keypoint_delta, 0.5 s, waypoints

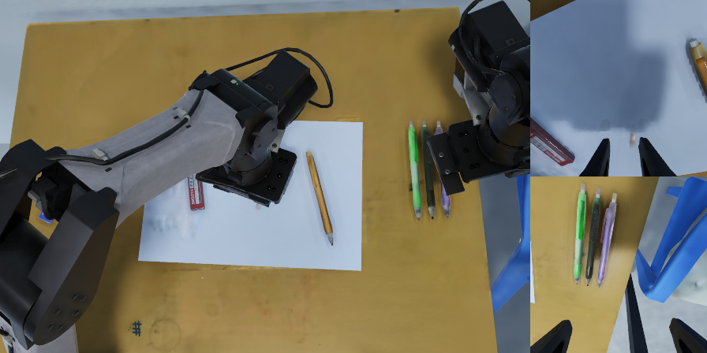R 205 765 275, 1 100 1, 98 -1 22, 92. L -75 840 286, 0 100 1, 93 0 -38, 28. Camera 871, -7 94 34, 100 7 0

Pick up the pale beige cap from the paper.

R497504497500500493500500493 L502507497492499495500499491
